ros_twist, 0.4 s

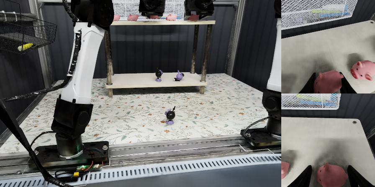R 442 -177 363, 82 1 -58, 1 -100 0, 67. L 453 -6 367, 81 -31 -51, -36 -93 0, 43. Camera -445 175 364, 92 -12 -37, -13 -99 0

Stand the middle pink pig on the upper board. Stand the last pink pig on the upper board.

right_twist: {linear: {x: -0.050, y: -0.003, z: 0.061}, angular: {x: -0.01, y: 0.03, z: 0.48}}
right_gripper: {position: 0.069}
left_twist: {linear: {x: 0.000, y: 0.000, z: 0.001}, angular: {x: 0.00, y: 0.00, z: 0.00}}
left_gripper: {position: 0.038}
